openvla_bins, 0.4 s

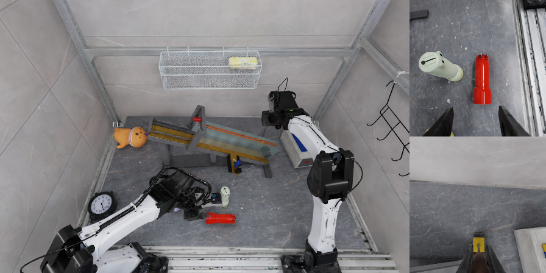R 294 -84 978, -4 -7 100, 100 -4 4, 17. L 8 262 770, 62 42 66, 1 84 -54, 56. Camera 896, 0 -63 -77

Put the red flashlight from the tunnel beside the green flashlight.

128 128 128 128 128 128 0 128 128 128 128 128 128 153
